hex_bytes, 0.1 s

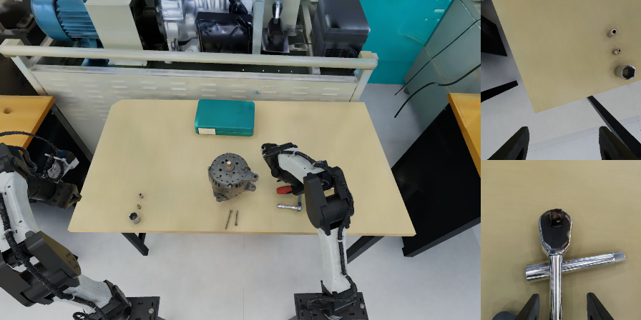R 271 895 493, 74 67 7, 11 -2 -99, 41. L -492 753 378, 11 94 32, 95 0 -32, 60. Camera 948, 1 83 56, 100 -1 0

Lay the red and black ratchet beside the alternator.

7FC7FE8248078017F792D8008008008008008005CC
